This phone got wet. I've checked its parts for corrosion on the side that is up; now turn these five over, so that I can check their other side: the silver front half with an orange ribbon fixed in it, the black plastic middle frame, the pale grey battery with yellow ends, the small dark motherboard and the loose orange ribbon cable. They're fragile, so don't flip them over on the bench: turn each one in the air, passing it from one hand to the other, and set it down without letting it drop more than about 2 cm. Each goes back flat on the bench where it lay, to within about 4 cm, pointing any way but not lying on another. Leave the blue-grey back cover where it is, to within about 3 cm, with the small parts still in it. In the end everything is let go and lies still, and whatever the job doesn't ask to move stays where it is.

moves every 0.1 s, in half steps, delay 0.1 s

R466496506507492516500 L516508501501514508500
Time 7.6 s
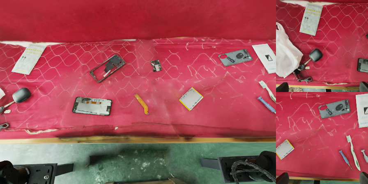C566 R609567306499589545600500503094 L387564301497587549600501505094

R433494512517484531500 L530518501501530514500
R390492515524474549500 L557538500498550522500
R355484513530466562500 L571544499497564526500
R335474511534460569500 L586552497497574528500
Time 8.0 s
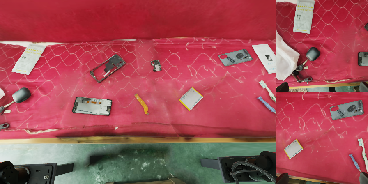C566 R601570307484587546599512510094 L394571300501590545599505489094

R330472510535456575500 L592560498495578528500
R330472508535456575500 L593574500489580527500
R334468509533456575500 L595584505486580524500
R340462506534458573500 L595586505486578524500
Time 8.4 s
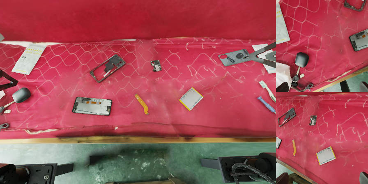C566 R577573307449572548586540532094 L410582298507593535585512449094

R349456505536458573500 L595592501486580524500
R360454501534460569500 L596588497488580524500
R366448498535462567500 L594582495488580522500
R376454500531464563500 L592584494488580522500
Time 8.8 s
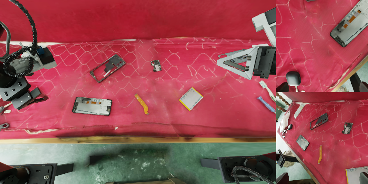C566 R555578306422548540563559550094 L427597296509597521555513417094

R382466503526466559500 L591590492486580522500
R392468501524470557500 L592582498488578520500
R399470496523470553500 L595574505491574517500
R409460488527472554500 L578566506492562513500
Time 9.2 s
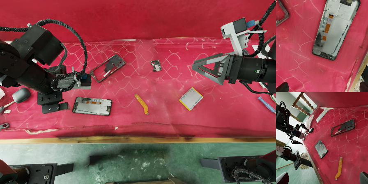C566 R537582306408526530539569561094 L442612294504600509516508402094

R415452487529474554500 L566556508494552509500
R420460484525474551500 L535546500494534509500
R422466480524474549500 L512546488492522509500
R431460490522480547500 L505516493495510503500
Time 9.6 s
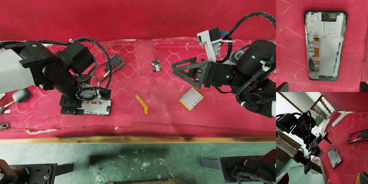C566 R523584305402506520518572567094 L451622294501600503492503400094

R438454497521484542500 L503494494498504500500
R453456504516490533500 L503490494
R462456507515492527500 L503492494
R480466500509496516500 L503490494
